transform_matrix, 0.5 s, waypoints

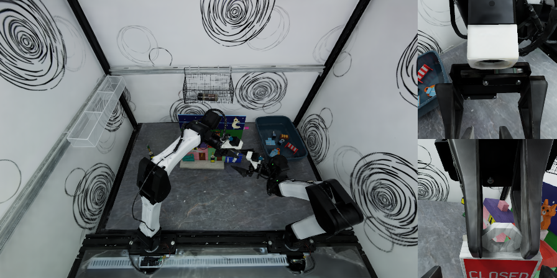R 308 -78 218, 40 92 2, 89 -39 25, 80. L 302 -73 267, -24 -84 -49, -88 40 -26, 20. Camera -128 55 890, 64 0 -77, -1 -100 0
right matrix: -0.240 0.886 0.397 0.308 0.084 -0.388 0.918 -0.078 0.967 0.254 0.019 0.218; gripper: 0.080
left matrix: -0.417 -0.878 -0.237 0.302 -0.366 0.401 -0.840 -0.073 0.832 -0.263 -0.488 0.267; gripper: 0.020

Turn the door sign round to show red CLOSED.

right matrix: -0.245 0.885 0.397 0.311 0.082 -0.389 0.917 -0.074 0.966 0.257 0.023 0.220; gripper: 0.076
left matrix: -0.416 -0.879 -0.234 0.303 -0.370 0.399 -0.839 -0.073 0.831 -0.263 -0.491 0.266; gripper: 0.000
